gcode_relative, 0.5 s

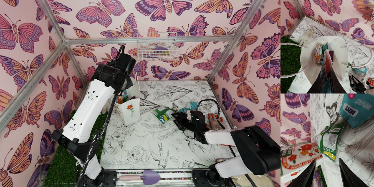R 334 -159 59, 68 53 -52, -39 -34 -86, 56. L 382 167 341, 61 10 -78, 38 -91 18, 14. Camera -52 69 798, 64 0 -77, -1 -100 -1

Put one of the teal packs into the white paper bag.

T1 G91 G1 X2.0 Y2.0 Z-25.1 A-0.2 B-0.1 C-0.2 S55.4
T2 G91 G1 X20.0 Y3.1 Z-54.6 A4.1 B3.5 C0.0 S10.1
